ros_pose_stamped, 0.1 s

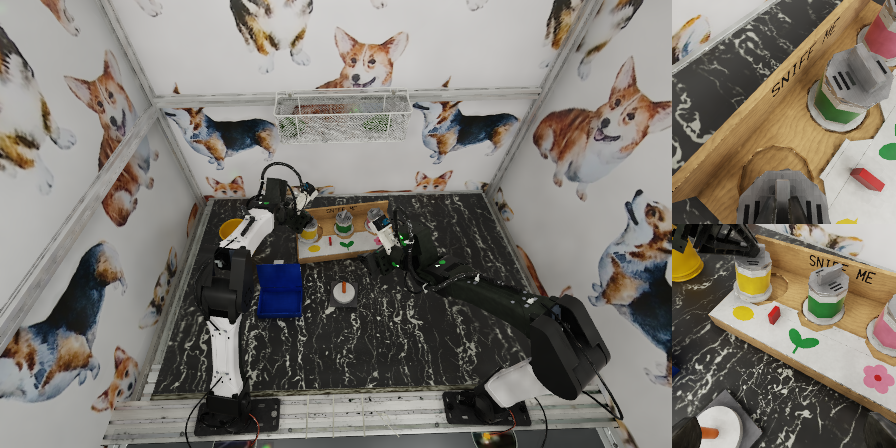R 372 -51 170, 64 55 -54, 62 -78 -5, 90. L 536 140 121, 49 -51 -71, -70 -71 3, 8. Camera -119 58 878, 64 -1 -77, -3 -100 -1
right_pose: {position: {x: 0.3718, y: -0.0509, z: 0.1703}, orientation: {x: -0.831, y: -0.279, z: -0.446, w: 0.178}}
right_gripper: {position: 0.0901}
left_pose: {position: {x: 0.5355, y: 0.1402, z: 0.1208}, orientation: {x: 0.857, y: -0.345, z: 0.348, w: 0.157}}
left_gripper: {position: 0.0078}

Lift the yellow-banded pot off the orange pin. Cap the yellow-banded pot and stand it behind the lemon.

right_pose: {position: {x: 0.3826, y: -0.0721, z: 0.1524}, orientation: {x: -0.857, y: -0.240, z: -0.440, w: 0.124}}
right_gripper: {position: 0.0905}
left_pose: {position: {x: 0.5502, y: 0.1381, z: 0.1311}, orientation: {x: 0.843, y: -0.329, z: 0.396, w: 0.156}}
left_gripper: {position: 0.0000}
